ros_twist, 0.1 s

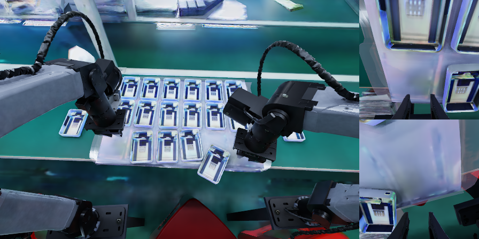R 146 -144 78, -6 -2 -100, -40 -91 4, 28. L 237 247 77, -4 0 -100, -4 -100 0, 28. Camera -11 62 566, 51 -3 -86, -5 -100 1

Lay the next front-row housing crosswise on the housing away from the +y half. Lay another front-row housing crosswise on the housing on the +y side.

right_twist: {linear: {x: -0.032, y: 0.069, z: -0.001}, angular: {x: -0.03, y: -0.01, z: -0.12}}
right_gripper: {position: 0.029}
left_twist: {linear: {x: -0.028, y: -0.057, z: -0.001}, angular: {x: 0.00, y: 0.00, z: 0.00}}
left_gripper: {position: 0.029}
